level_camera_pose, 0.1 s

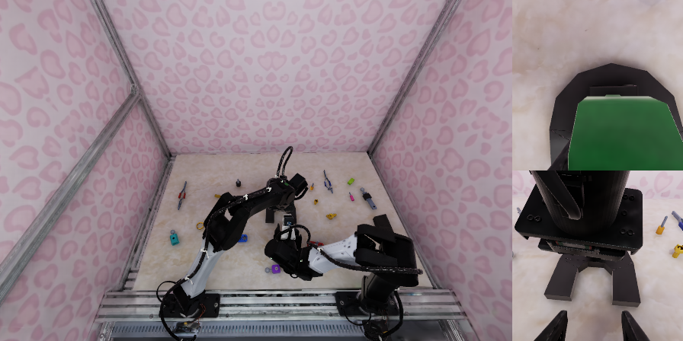R 105 796 391, -1 36 93, 100 0 1, 46. L 91 822 507, -4 92 39, 99 8 -9, 38. Camera 872, -1 75 66, 100 1 0
R526699348499536593600500501046 L523706377496592539599508491038

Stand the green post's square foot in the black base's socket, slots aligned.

R526699348499536593600500501045 L525695379503588547600501492038
